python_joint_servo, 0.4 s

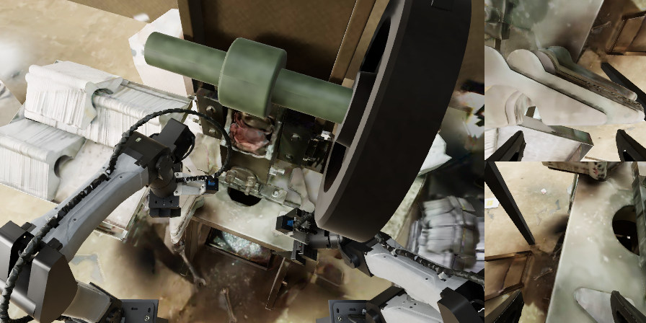R joints 30 73 19 4 -36 -38, 184 -89 42, 15 77 -62, 99 -16 4, 81. L joints -29 92 74 -69 0 59, 256 170 116, 4 -2 -100, -100 -4 -4, 82. Camera -35 10 895, 45 -1 -90, 0 -100 1
right.servo_j([0.526, 1.273, 0.332, 0.061, -0.629, -0.668])
right.gripper.move(0.081)
left.servo_j([-0.500, 1.601, 1.285, -1.206, -0.008, 1.032])
left.gripper.move(0.082)

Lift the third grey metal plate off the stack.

right.servo_j([0.526, 1.273, 0.333, 0.061, -0.629, -0.668])
left.servo_j([-0.503, 1.599, 1.270, -1.202, -0.007, 1.035])
